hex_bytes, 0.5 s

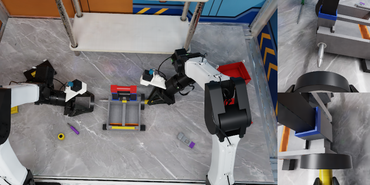R 64 847 373, -71 66 -25, 1 36 93, 16. L -166 853 367, 91 42 4, 8 -8 -99, 64. Camera 890, 2 90 43, 100 -2 0

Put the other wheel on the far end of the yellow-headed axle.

800800800800800800FC07DC7BE8527A09788F9771
